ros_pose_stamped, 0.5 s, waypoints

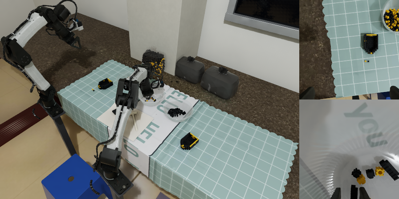R 483 -50 18, 21 3 -98, -42 -90 -12, 23. L 274 356 310, 46 -1 -89, 2 -100 2, 94. Camera -197 -759 921, 51 52 -69, 71 -70 0
right_pose: {position: {x: 0.4831, y: -0.0499, z: 0.0178}, orientation: {x: -0.969, y: 0.223, z: -0.098, w: 0.037}}
right_gripper: {position: 0.0227}
left_pose: {position: {x: 0.2744, y: 0.3559, z: 0.3100}, orientation: {x: 0.972, y: 0.010, z: 0.235, w: 0.009}}
left_gripper: {position: 0.0940}

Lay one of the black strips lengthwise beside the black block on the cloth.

right_pose: {position: {x: 0.4842, y: -0.0495, z: 0.0261}, orientation: {x: -0.969, y: 0.220, z: -0.105, w: 0.042}}
right_gripper: {position: 0.0000}
left_pose: {position: {x: 0.2743, y: 0.3559, z: 0.3101}, orientation: {x: 0.972, y: 0.010, z: 0.235, w: 0.009}}
